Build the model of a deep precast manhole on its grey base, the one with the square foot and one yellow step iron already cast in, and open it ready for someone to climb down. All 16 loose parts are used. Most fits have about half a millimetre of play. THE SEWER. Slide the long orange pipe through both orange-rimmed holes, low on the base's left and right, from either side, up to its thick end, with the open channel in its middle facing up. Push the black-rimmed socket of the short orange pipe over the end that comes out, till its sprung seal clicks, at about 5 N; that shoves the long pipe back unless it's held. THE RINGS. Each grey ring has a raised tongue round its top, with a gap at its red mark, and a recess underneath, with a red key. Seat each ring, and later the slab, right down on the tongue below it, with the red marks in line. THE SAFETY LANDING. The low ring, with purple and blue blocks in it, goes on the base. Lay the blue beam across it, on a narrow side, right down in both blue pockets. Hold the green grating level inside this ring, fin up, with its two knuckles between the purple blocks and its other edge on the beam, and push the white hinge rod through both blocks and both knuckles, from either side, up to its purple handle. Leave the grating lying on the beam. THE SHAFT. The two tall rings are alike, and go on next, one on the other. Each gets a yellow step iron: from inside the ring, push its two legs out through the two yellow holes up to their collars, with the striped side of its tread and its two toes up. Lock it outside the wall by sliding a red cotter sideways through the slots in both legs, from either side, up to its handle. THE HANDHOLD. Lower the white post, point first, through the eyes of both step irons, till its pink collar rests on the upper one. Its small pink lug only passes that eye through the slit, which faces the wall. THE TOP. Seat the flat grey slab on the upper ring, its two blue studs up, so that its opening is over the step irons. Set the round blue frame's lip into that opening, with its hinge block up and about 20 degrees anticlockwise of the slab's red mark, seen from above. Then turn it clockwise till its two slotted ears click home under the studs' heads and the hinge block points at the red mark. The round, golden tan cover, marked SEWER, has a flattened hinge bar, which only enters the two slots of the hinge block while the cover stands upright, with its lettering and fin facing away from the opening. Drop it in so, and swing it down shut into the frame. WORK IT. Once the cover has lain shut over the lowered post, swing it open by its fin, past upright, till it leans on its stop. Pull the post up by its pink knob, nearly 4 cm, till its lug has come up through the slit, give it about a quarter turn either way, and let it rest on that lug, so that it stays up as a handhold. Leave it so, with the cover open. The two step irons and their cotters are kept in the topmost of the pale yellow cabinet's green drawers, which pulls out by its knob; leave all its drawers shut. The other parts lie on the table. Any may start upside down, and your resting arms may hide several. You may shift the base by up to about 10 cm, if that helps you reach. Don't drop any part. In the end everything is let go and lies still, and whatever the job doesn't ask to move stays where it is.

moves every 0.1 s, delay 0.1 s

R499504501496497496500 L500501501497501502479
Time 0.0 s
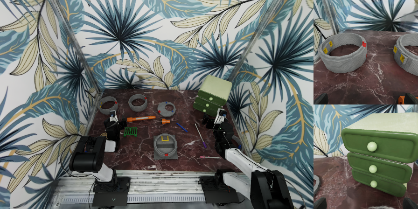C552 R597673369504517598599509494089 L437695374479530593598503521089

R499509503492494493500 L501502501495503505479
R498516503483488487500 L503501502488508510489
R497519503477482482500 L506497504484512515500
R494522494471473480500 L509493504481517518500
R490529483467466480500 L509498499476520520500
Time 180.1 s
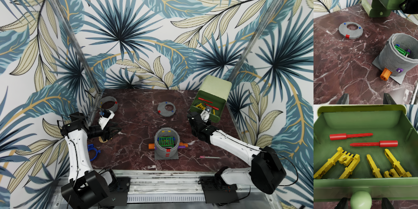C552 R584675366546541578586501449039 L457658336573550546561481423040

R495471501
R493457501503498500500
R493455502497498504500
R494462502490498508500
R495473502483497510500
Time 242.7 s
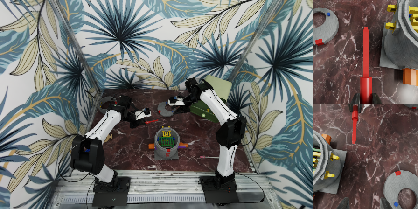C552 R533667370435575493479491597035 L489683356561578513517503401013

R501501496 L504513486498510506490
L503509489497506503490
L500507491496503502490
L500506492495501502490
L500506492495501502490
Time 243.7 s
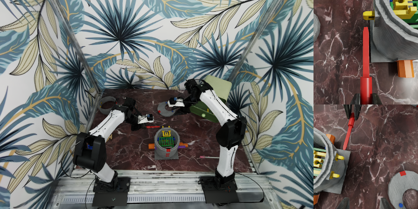C552 R533668368435576491479493597035 L491688352557582505503504400013

hold
hold
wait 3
L502499499502499501490
L504499496503499503490
L504499496503499503490
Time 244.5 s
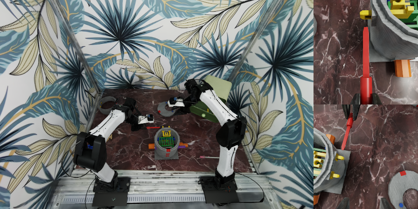C552 R533668368435576491479494598035 L491688351556583503503502400013

L504498497503498502490
L504497499503498501490
L505497499502498500490
L503497498
L501497499
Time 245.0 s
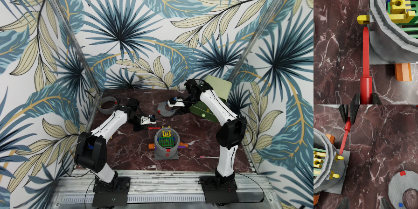C552 R533668368435576491479493598035 L494688351554584504503503400013

L499497499
L499497499
L499497499
L499497499
L499497499
L500498498
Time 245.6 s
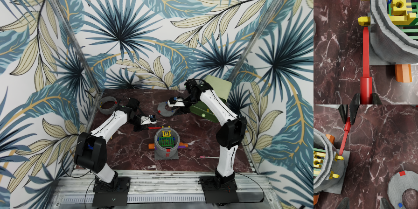C552 R533668368435576491479493598035 L494688351554584505504504400013

hold
hold
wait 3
L501500500501500501490
L501500500502500502490
hold
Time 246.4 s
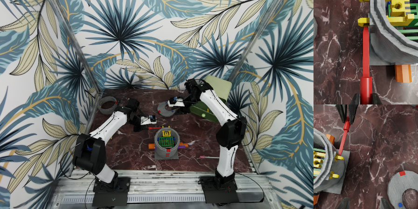C552 R533668368435576491479493598035 L494688350554584506504505400013

hold
hold
hold
hold
hold
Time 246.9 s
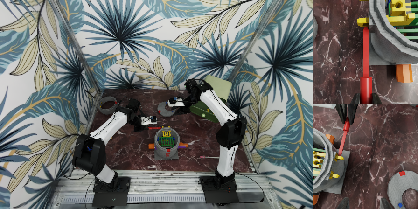C552 R533668368435576491479493598035 L494688350553585507504506400013

L502500500
L504500500
L506500500
L507500500
L508500501
L509500501
L508501502
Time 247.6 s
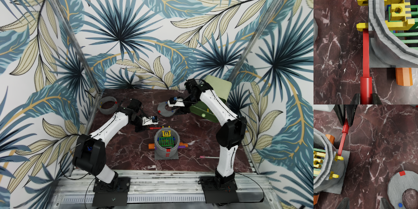C552 R533668368435576491479493598035 L496687350553585508504507400013

L509501502
L509501502
L509501502
L510501502
L511501502
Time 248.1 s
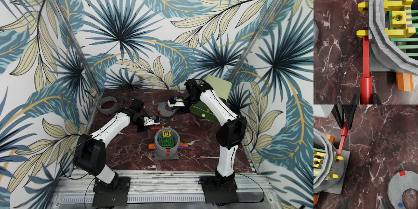C552 R533668368435576491479493598035 L498687350553585509505508400013

L511501502
L512502503
L513502503
L512502503
L512502503
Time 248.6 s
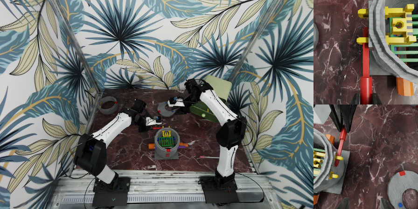C552 R533668368435576491479493598035 L501687350552585510505508400013

L513502503
L513502503
L513502503
L513502503
L512502503
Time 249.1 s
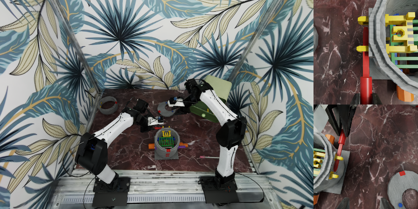C552 R533668368435576491479493598035 L504687350552585510505508400013

L513502503
L514502503
L513502503
L514502503
L515502503
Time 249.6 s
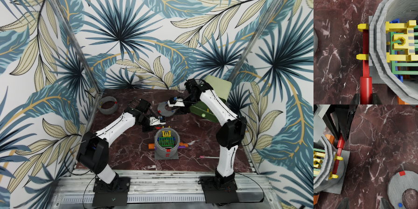C552 R533668368435576491479493598035 L506687350552585510505508400013

L515502503
L500500500500500500490
hold
hold
hold
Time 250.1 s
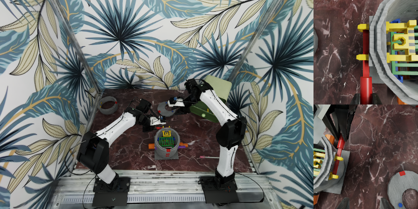C552 R533668368435576491479493598035 L507687350551585510505508400013

L500501501
L500502502500502498490
L500503502500503497490
L502504502500505496490
L505503501500505497490
L508503500499504498490
L510503500499503498490
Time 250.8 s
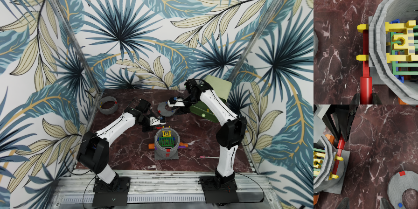C552 R533668368435576491479493598035 L507687350553585510504509400013

L510503501499503498490
L512503501499503498490
L515502501499503498490
L516502501499503498490
L515502501499502498490
L514502501499503498490
L514502501499503498490
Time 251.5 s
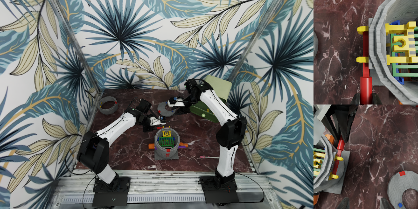C552 R533668368435576491479493598035 L507687350553584510504509400013

L500500500500500500490
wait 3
L500501501500501499490
L500502502500502498490
L500502503500503497490
L500503503500504496490
L504503502500504496490
L508503501499504496490
L509502500499503497490
L509502501499502498490
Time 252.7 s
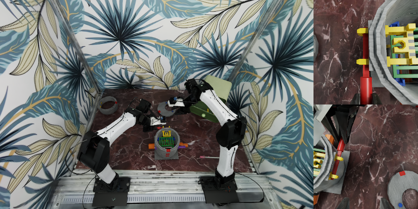C552 R533668368435576491479493598035 L508687351554583509502510400013

L510502501
L508501500
L507501501
L505501501
L504501501
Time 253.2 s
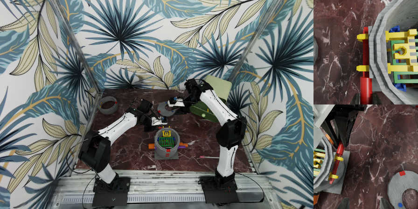C552 R533668368435576491479493598035 L510688351555583509502510400013

L504501501
L504501501
L504501500
L500500500500500500490
hold
L499499500
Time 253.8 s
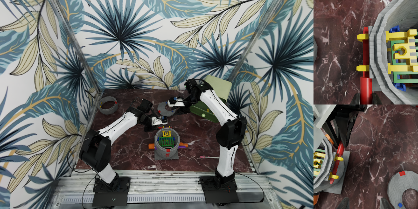C552 R533668368435576491479493598035 L510688351555583508502509400013

hold
L498498500
L498498500
L498499500500500500514
L498499500500500500510
L498498500500500500507
L497499501
L497499501
L497499501
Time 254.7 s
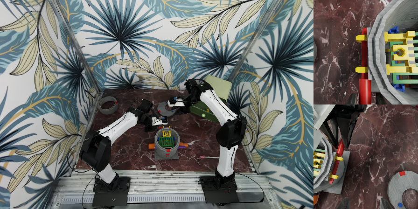C552 R533668368435576491479493598035 L510688351555583508501509400022

L497499500
L498499500
L498499500
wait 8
L498495500
L496493500
L491486500
L487481499500499500500
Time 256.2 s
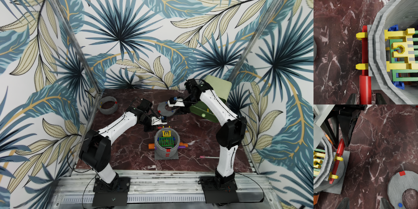C552 R533668368435576491479493598035 L509687351554584507501508400022

L480478505500493500500
L474478511499488501500
L461486526496476503500
L450493539494465504500
L437499548493455505500
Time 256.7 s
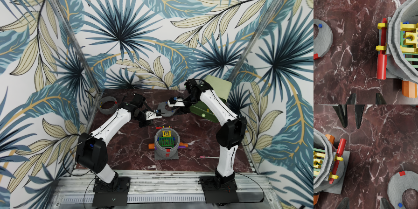C552 R533668368435576491479493598035 L499679357553583515516508402022

L429505552491448505500
L422508551491445504500
L419511549491443503500
L420513545493445502500
L423511545496448501500
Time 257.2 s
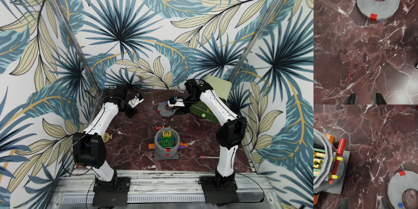C552 R533668368435576491479493598035 L470677376534587537571502430022

L428517550498453501500
L430523556499456500500
L433534561500460500500
L435541562501463500500
L442544556502468501500
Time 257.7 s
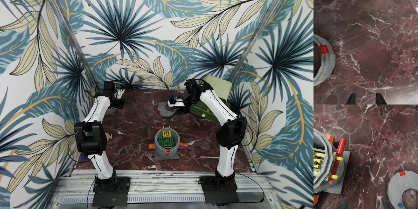C552 R533668368435576491479493598035 L443684395512588546597498477022

L448543551503472502500
L461535539503479502500
L471528530503484502500
L482518519503490502500
L488511513502493503500
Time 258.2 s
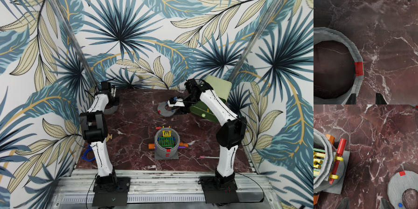C552 R533668368435576491479493598035 L428698409501588548600497503022

L492508509501495503500
L493508507501495503500
L493511505500496503500
L493513503499496503500
L495512502499497502500
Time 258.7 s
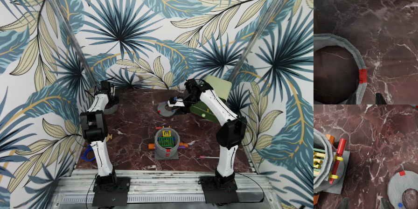C552 R533668368435576491479493598035 L427698412499587550600498506022

L497509501
L499504500
hold
L501501499
L502502498
